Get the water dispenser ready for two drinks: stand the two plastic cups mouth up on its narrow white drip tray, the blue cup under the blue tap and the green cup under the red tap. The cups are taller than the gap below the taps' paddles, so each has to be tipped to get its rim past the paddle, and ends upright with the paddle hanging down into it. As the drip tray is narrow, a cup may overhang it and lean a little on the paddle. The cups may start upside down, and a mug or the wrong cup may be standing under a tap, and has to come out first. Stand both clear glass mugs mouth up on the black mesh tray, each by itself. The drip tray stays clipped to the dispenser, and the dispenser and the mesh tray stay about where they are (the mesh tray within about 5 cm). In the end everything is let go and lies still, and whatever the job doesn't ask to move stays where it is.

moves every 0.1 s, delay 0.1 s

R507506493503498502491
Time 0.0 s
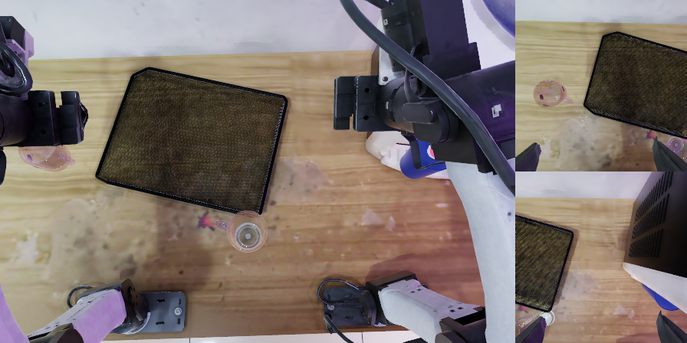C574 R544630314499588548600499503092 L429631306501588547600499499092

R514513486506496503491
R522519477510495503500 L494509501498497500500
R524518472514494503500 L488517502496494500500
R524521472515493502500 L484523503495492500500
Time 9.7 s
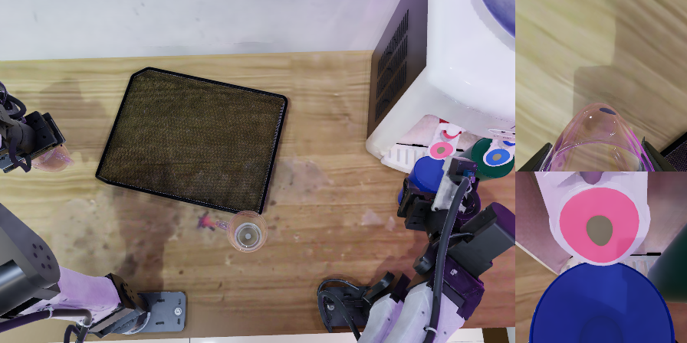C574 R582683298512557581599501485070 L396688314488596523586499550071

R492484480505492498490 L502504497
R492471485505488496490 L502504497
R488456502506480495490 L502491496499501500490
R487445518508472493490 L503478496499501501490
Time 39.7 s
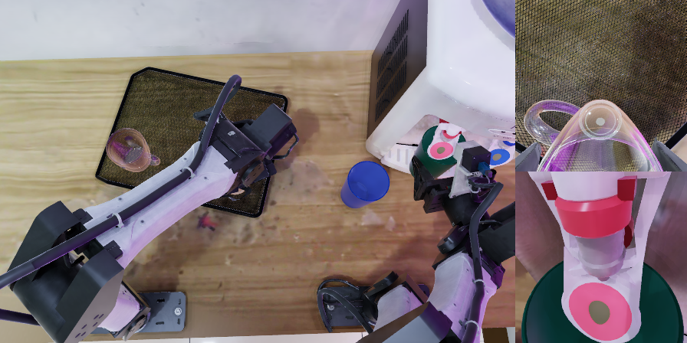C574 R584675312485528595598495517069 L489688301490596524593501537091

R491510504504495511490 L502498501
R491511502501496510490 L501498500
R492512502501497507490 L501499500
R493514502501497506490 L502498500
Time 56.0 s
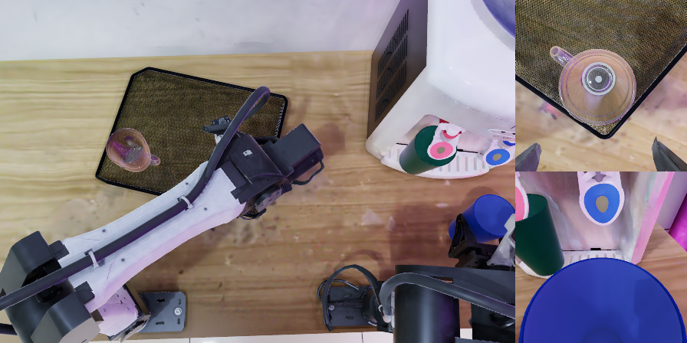C574 R604681282513534593599502485068 L495675291489596525593500537091

R499497499
R499497500
R500497500
R499497500
R500496499
R500496499
R500496499
R501496500502500498490
R502497503499501496490
R503498506495501495490
R501501514489502499490
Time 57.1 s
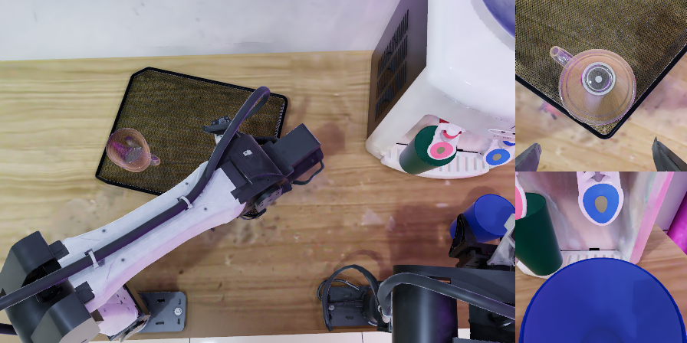C574 R605681283514534593599498485068 L495675291489596525593500537091

R501506519484504504490
R501509522485508508490
R504510521487512509490
R505511519491514510490
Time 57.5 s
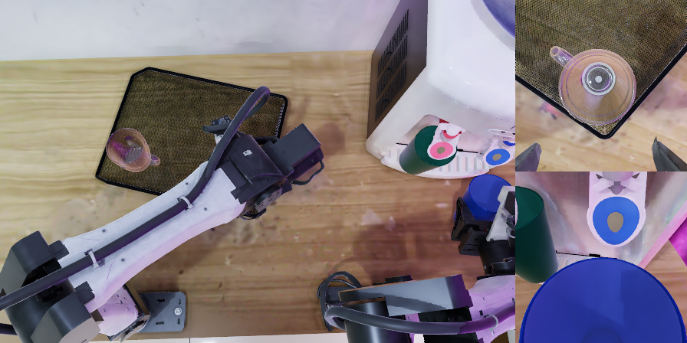C574 R605680292514544589599490490068 L495675291489596525593500537091

R507510519494514509490
R510499517498513506490
R512487516500513502490
R512477511503511500490
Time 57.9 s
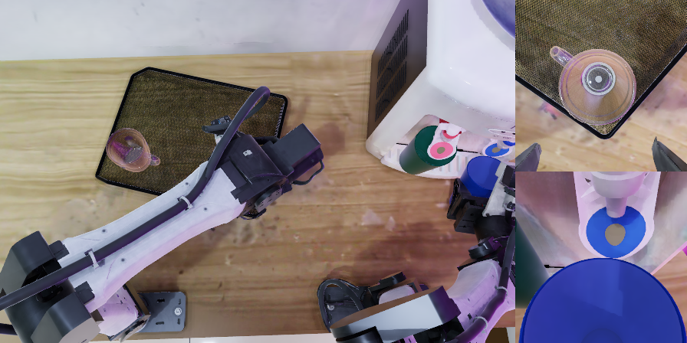C574 R605681299518549586598494483068 L495675291489596525593500537091

R512467508505510498490
R511475510510508497490
R509481515514507497490
R507486521517505497490
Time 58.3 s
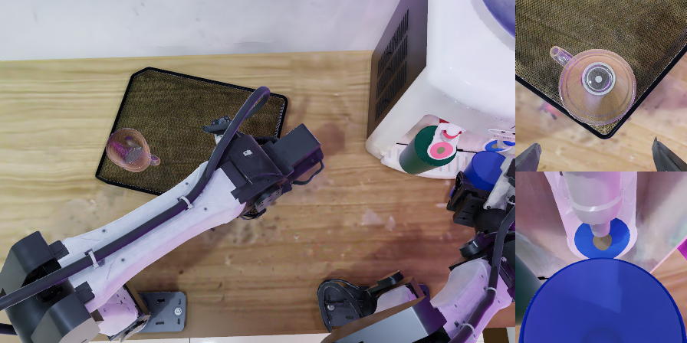C574 R606680301525547585596496474068 L495675291489596525593500537091

R507485525518504497490
R506483523514502498490
R500500500500500500490
R500500500500500500490
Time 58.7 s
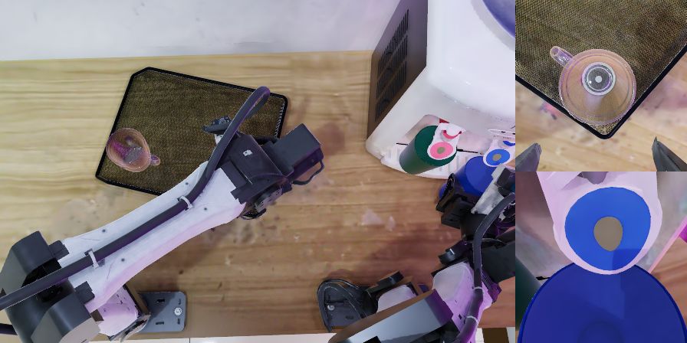C574 R605684301528542586595501469068 L495675291489596525593500537091

R497509496497501505490
R498508495497502505490
R503499498
R504499498
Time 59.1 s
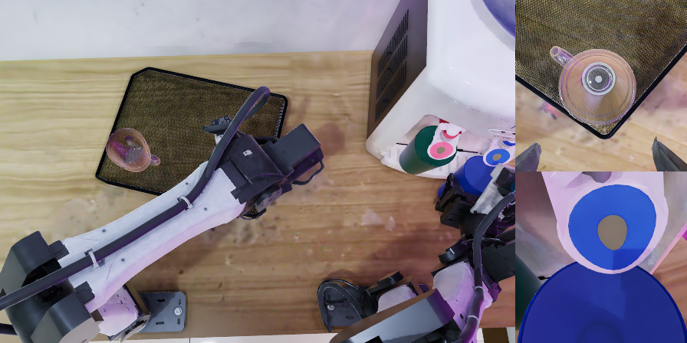C574 R604685301526544586595503469068 L495675291489596525593500537091

R506495498499502497490
R509491499498502495490
R512488500496502493490
R515484501494502491490
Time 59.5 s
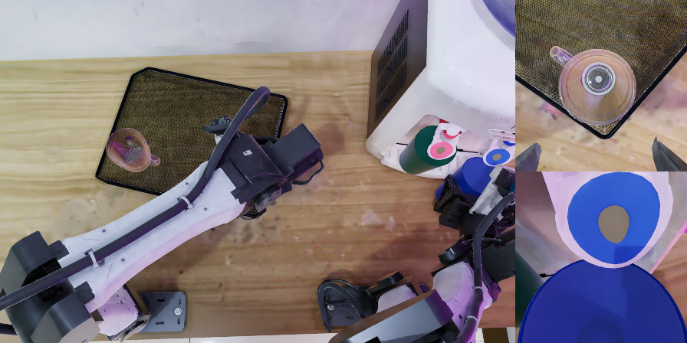C574 R604686300525546585595505469068 L495675291489596525593500537091

R517481502494502490490
R518478502494502489490
R517475502496502489490
R515473502498502489490
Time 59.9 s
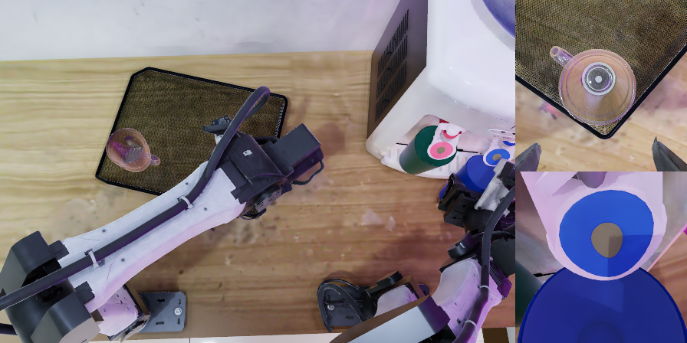C574 R605685300526552582595502468068 L495675291489596525593500537091

R513472502499501490490
R511472502500501492490
R511474502501501492490
R510475502501501492490
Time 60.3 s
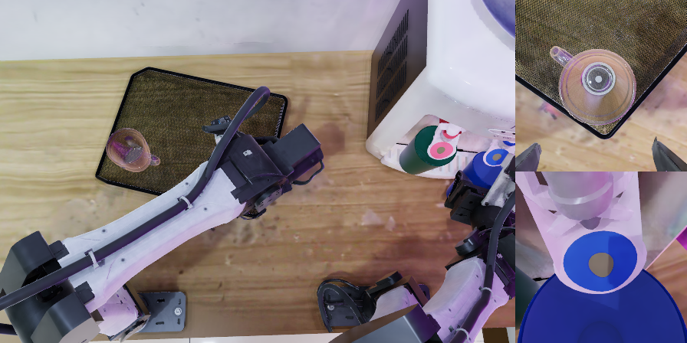C574 R606680300528553580595499468068 L495675291489596525593500537091

R509480501501501493490
R509483501501501493490
R507488501501501495490
R506491500501501496490
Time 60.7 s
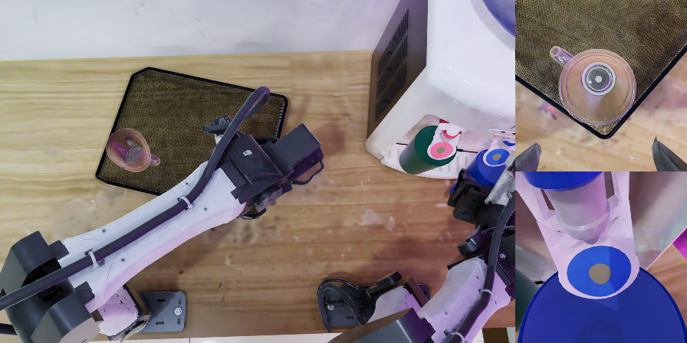C574 R606678300528552581595499468068 L495675291489596525593500537091

R506492500500501497490
R506492500500501497490
R506491500501501496490
R506491501501501496490
R506491501501501496490
R506491501501501496490
R506491501501501496490
R506491501501501496490
R506491501501501496490
R506491501501501496490
R506491501501501496490
R506492500500501496490
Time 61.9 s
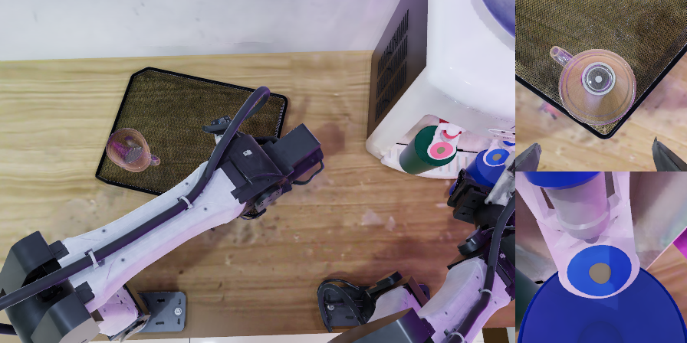C574 R606678300528552581595499468068 L495675291489596525593500537091

R505492500500501497490
R505493500500500497490
R504494500
R503495500
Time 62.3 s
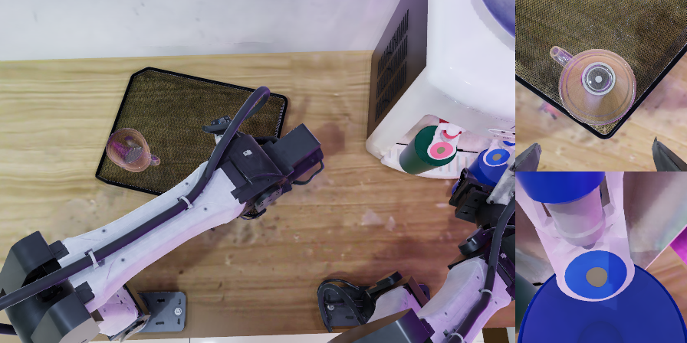C574 R607677301529552580594498467068 L495675291489596525593500537091

R503496500
R503496500
R503496500
R503496500
R503496500
R502497499
hold
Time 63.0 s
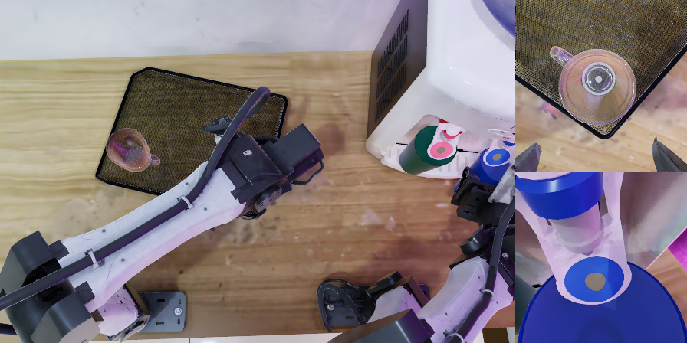C574 R607676301530551581595496468068 L495675291489596525593500537091

hold
hold
hold
R498503502502500501490
R496506504503499502490
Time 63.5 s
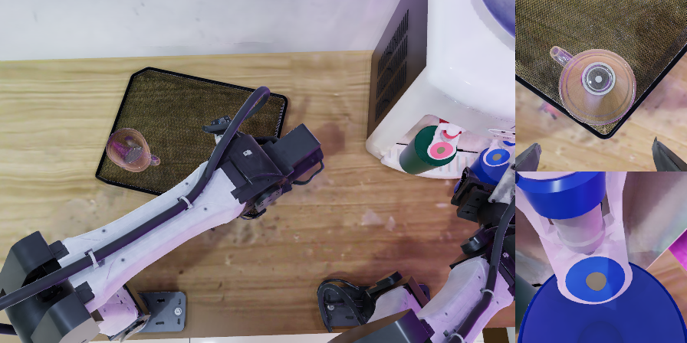C574 R608676301530551581595496468068 L495675291489596525593500537091

R495507505505499503490
R493513505505499505490
R492514505505499506490
R490514506506498506490
